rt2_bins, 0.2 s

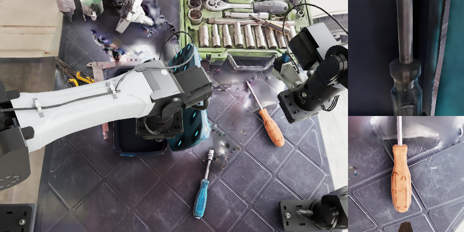R 226 -311 101, -1 0 -100, 32 -95 0, 0. L 199 -2 51, -1 1 -100, 2 -100 -1, 21. Camera -2 0 704, 35 -6 -94, -2 -100 5

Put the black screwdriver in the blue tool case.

0 128 128 128 128 128 128 255 128 128 128 128 128 128 255
